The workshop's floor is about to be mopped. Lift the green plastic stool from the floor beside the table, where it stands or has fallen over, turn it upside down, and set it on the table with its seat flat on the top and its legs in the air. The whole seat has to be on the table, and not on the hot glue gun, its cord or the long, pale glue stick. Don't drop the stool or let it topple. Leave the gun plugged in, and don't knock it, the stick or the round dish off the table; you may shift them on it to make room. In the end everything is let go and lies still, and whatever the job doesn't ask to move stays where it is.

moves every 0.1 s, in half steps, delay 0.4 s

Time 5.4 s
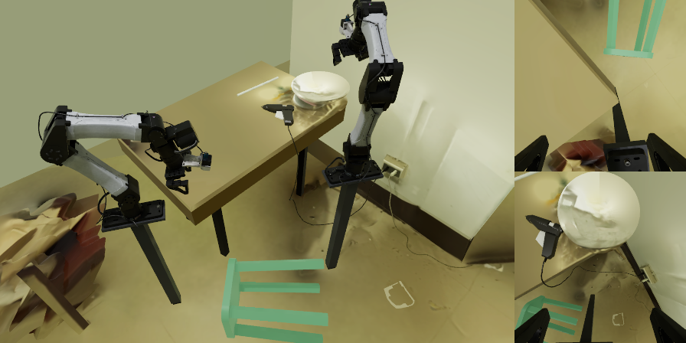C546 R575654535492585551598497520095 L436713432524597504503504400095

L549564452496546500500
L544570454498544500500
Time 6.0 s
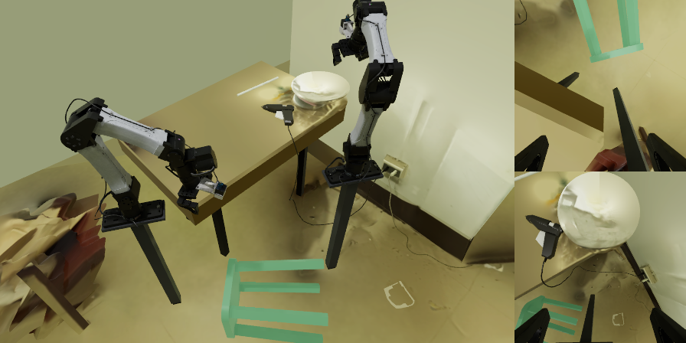C546 R575654535492585551598497520095 L446728421520598496469502405095

L519584470496540502500
L517584471496540502500
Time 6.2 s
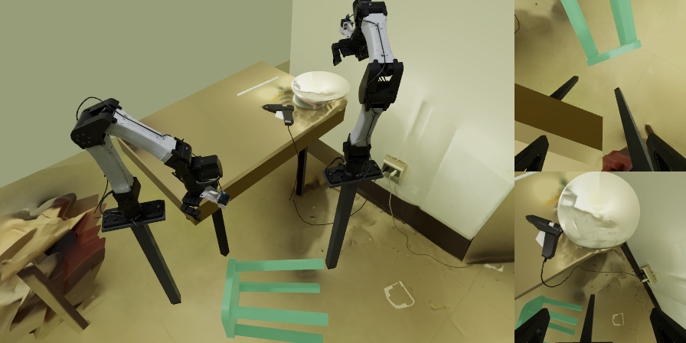C546 R575654535492585551598497520095 L448734419517598494460501409095

L515586473496540502500
L512588475496540504500
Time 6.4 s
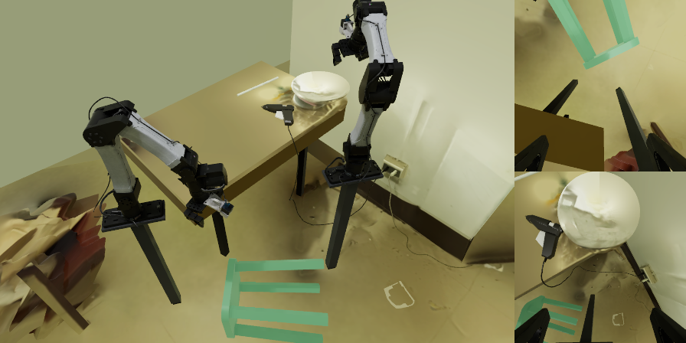C546 R575654535492585551598497520095 L450741417515599492452500413095

L510586477496540504500
L510586481494538501500
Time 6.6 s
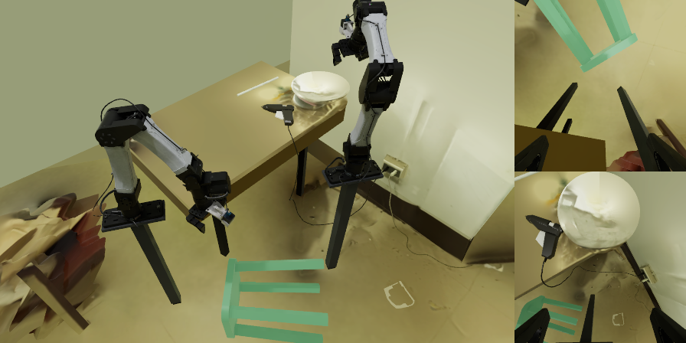C546 R575654535492585551598497520095 L450746416512599491446499416095

L516582481492538499500
L518582482492538499500
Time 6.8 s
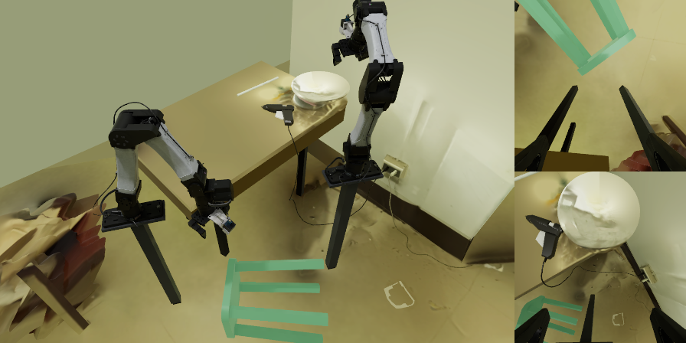C546 R575654535492585551598497520095 L451755414509599490437497422095

L518584484492540499500
L514586483492540499500
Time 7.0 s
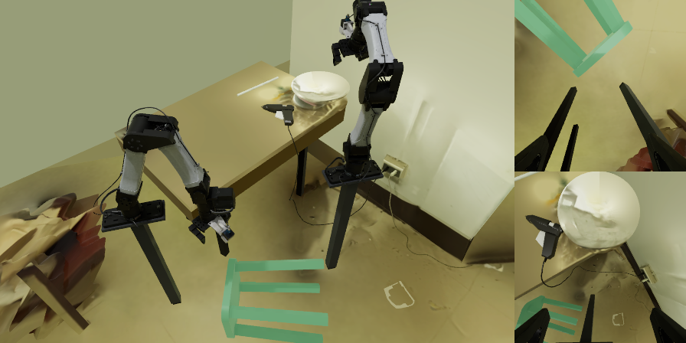C546 R575654535492585551598497520095 L449761414505599489432495427095

L509586485492540499500
L507588485490540499500
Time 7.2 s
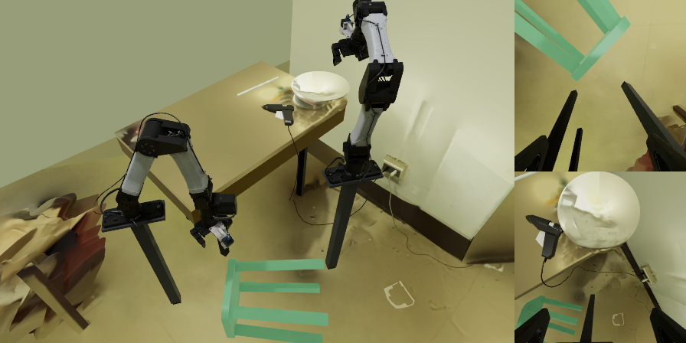C546 R575654535492585551598497520095 L449770413502599488425494434095

L509588487490542499500
L509588487490540499500
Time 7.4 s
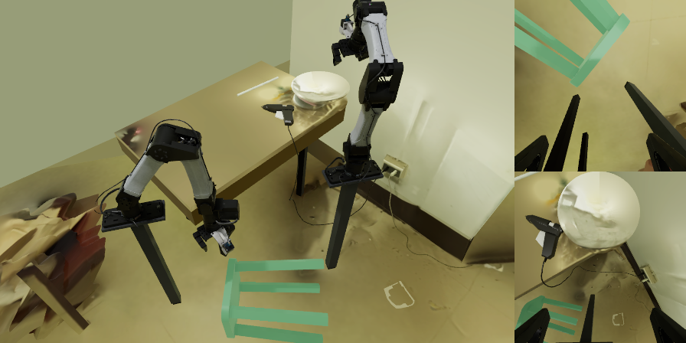C546 R575654535492585551598497520095 L450775413501599487421493439095

L507588489490540497500
L503590488490540499500
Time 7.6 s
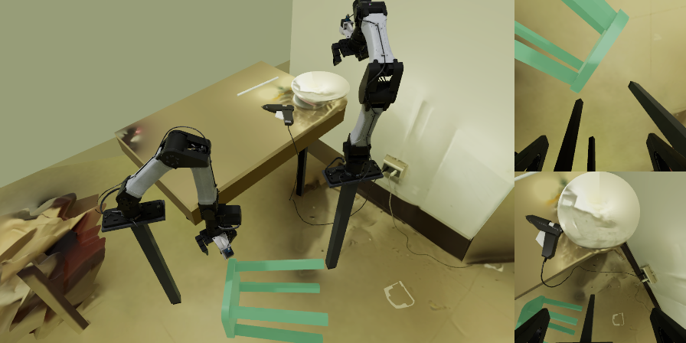C546 R575654535492585551598497520095 L451784413500599486415492448095

L501584490490536499500
L499584492488536499500
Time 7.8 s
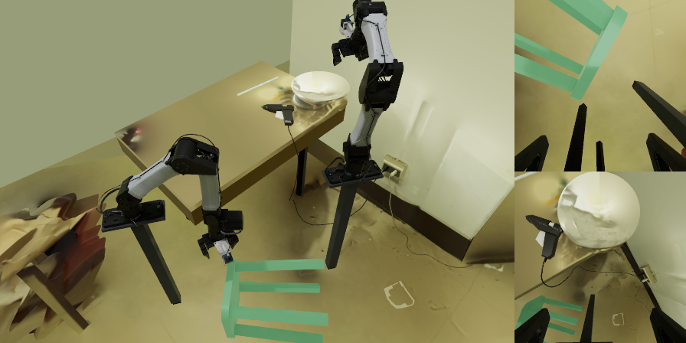C546 R575654535492585551598497520095 L452792413499599485411492456095

L497580494488534499500
L492576495490530499500
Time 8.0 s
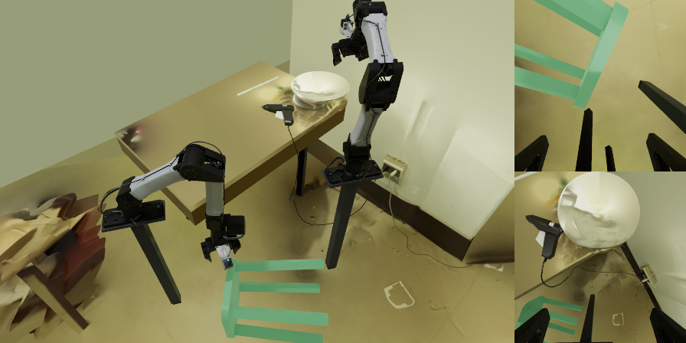C546 R575654535492585551598497520095 L453799413498599485407493464095

L486556495492524501500
L485546493492518503500
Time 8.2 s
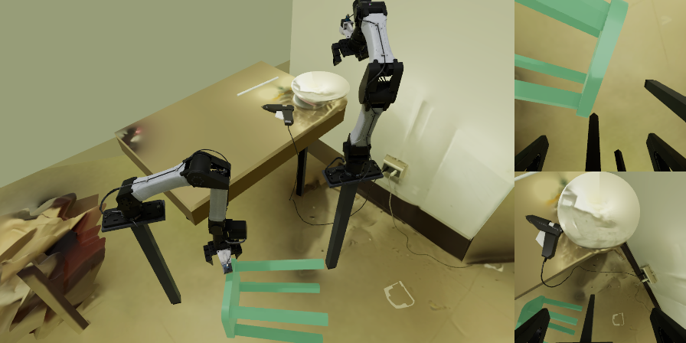C546 R575654535492585551598497520095 L455806413498599484404494473095

L485540493492516503500
L484540495491512505500
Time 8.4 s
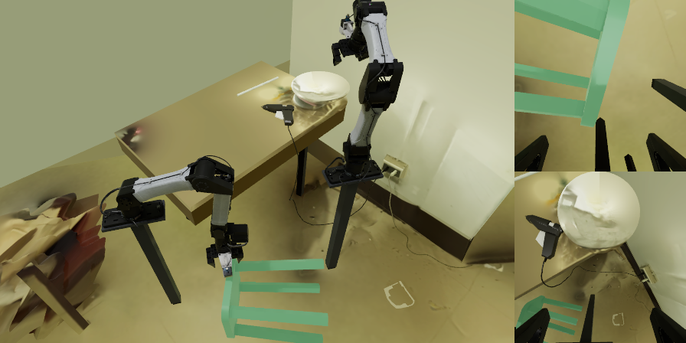C546 R575654535492585551598497520095 L456813413498598483402495480095

L476536496491510505500
L472530495491508507500
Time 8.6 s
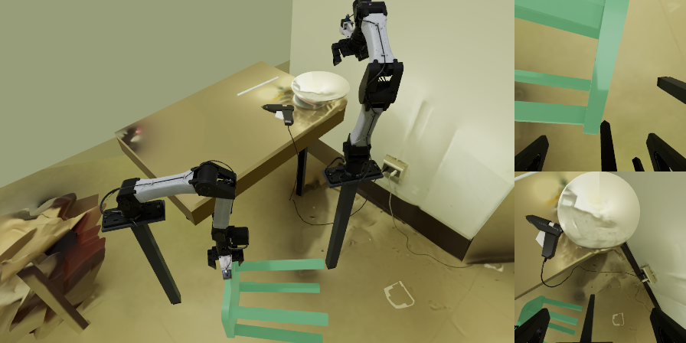C546 R575654535492585551598497520095 L456816413498598483401496485095

L472522495493506507500
L474520494493504507500
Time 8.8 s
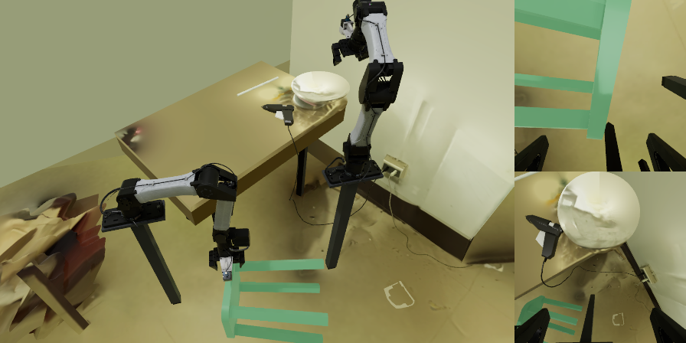C546 R575654535492585551598497520095 L458820413499598482401497489095

L474522494493504507500
L474524496493504507500
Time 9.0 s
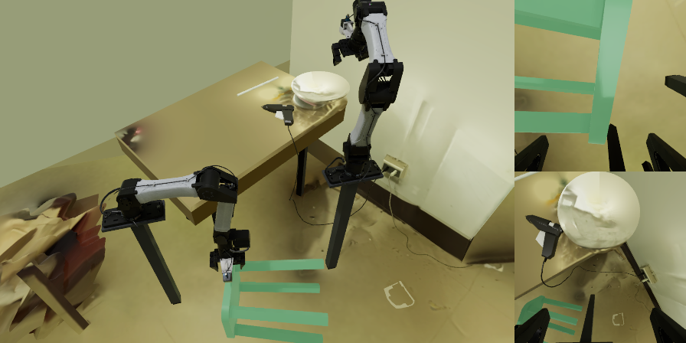C546 R575654535492585551598497520095 L458822413499598482400498491095

L470526495493504509500
L470522495493502509500
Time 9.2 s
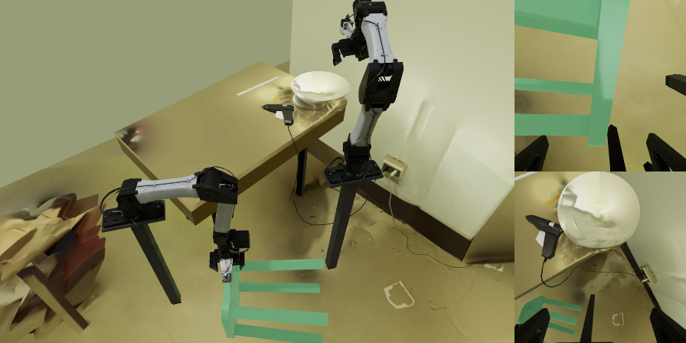C546 R575654535492585551598497520095 L457823413499598482400498492095

L472516495493502509500
L470510495493502509500
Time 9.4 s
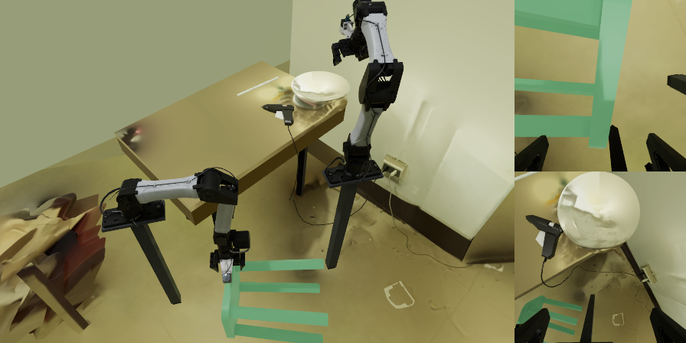C546 R575654535492585551598497520095 L458824413499598482400498493095

L470508495493502509500
L471508493493502509500
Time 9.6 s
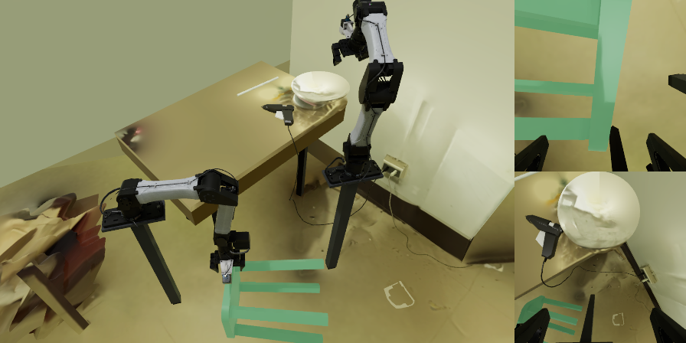C546 R575654535492585551598497520095 L458826414499598482400498493095

L471508493493500509500
L472508495493500509500
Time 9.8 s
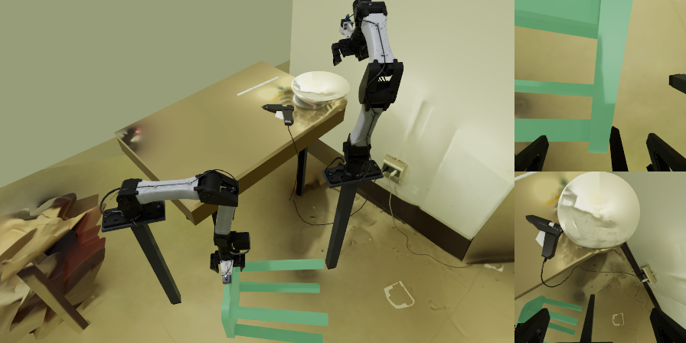C546 R575654535492585551598497520095 L458826414499598482400498494095

L478506496495500508500
L486502499
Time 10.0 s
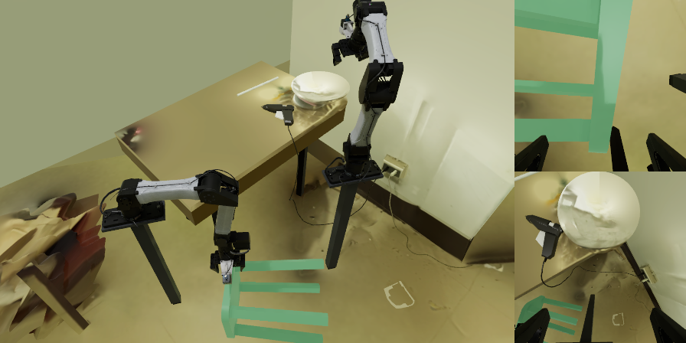C546 R575654535492585551598497520095 L458826414499598482400498494095

L496500498
hold
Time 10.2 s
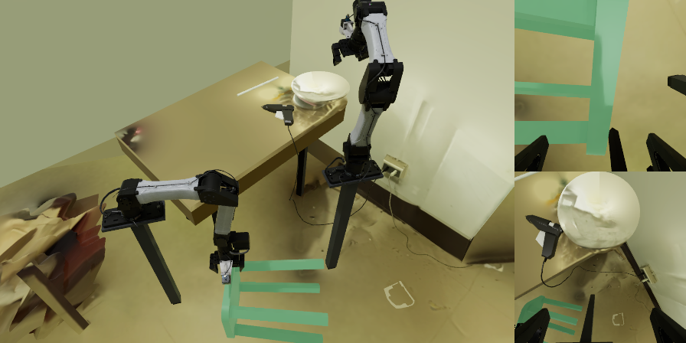C546 R575654535492585551598497520095 L456827413498598480400497494095

hold
hold
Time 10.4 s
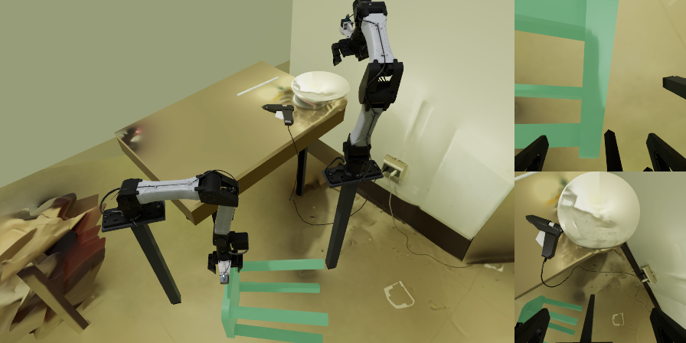C546 R575654535492585551598497520095 L454828413496598479400495494095

L499482492500504500500
L496466484500506500500
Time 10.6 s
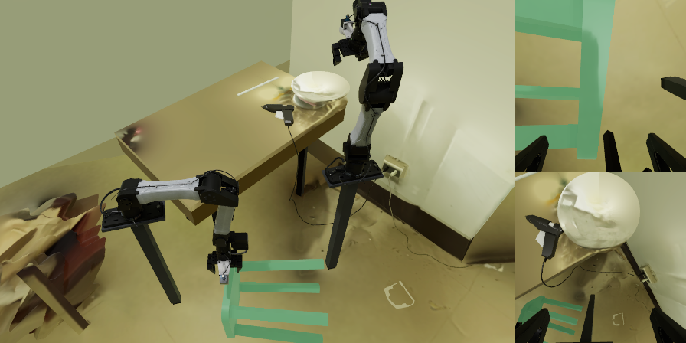C546 R575654535492585551598497520095 L454828413495598478400494494095

L501466472500514498500
L519466464499520494500
L541506474499518490500
L549538491499512490500
